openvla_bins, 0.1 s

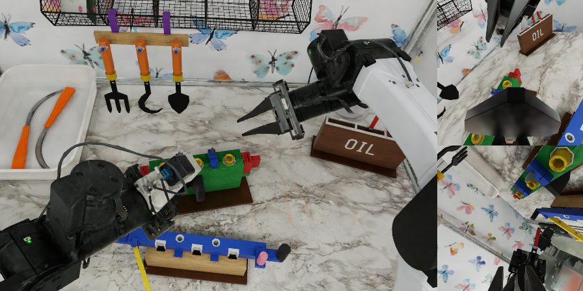R 52 -36 590, -90 32 29, 35 94 4, 23. L -58 62 538, 63 -29 72, 56 81 -16, 12. Camera 698, 6 -59 -80

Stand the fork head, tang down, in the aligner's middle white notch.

137 128 132 136 137 122 65 125 136 128 124 123 115 0
